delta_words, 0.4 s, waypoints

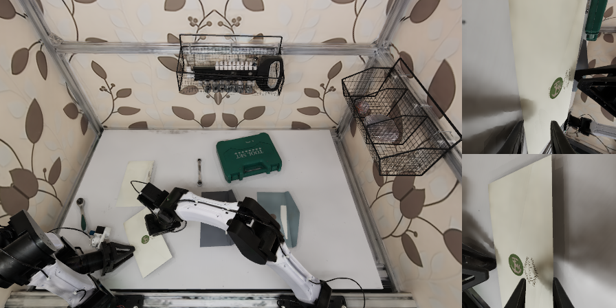R -251 842 349, -44 90 1, 81 39 44, 26. L -334 867 284, 78 47 42, 40 -88 24, 26. Camera 887, 0 78 63, 100 0 0

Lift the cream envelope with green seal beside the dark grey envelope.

R left 20 up 2 away 2 tipnear 4 ccw 2 tipleft 7 close 1 L left 15 up 20 near 5 cw 1 open 1
